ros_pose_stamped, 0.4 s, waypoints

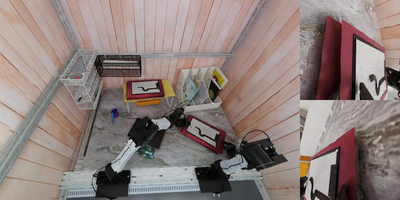R 185 -451 28, 89 10 -44, -33 -51 -79, 15. L 332 -227 40, 10 -84 -53, -33 -53 78, 26. Camera -104 103 896, 62 -4 -78, -4 -100 2
right_pose: {position: {x: 0.1848, y: -0.4514, z: 0.0281}, orientation: {x: -0.751, y: 0.394, z: -0.439, w: 0.296}}
right_gripper: {position: 0.0151}
left_pose: {position: {x: 0.3323, y: -0.2269, z: 0.0401}, orientation: {x: 0.866, y: -0.126, z: 0.125, w: 0.467}}
left_gripper: {position: 0.0262}

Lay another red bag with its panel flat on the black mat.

right_pose: {position: {x: 0.1835, y: -0.4519, z: 0.0255}, orientation: {x: -0.753, y: 0.399, z: -0.434, w: 0.291}}
right_gripper: {position: 0.0132}
left_pose: {position: {x: 0.3371, y: -0.2270, z: 0.0502}, orientation: {x: 0.864, y: -0.123, z: 0.131, w: 0.470}}
left_gripper: {position: 0.0183}
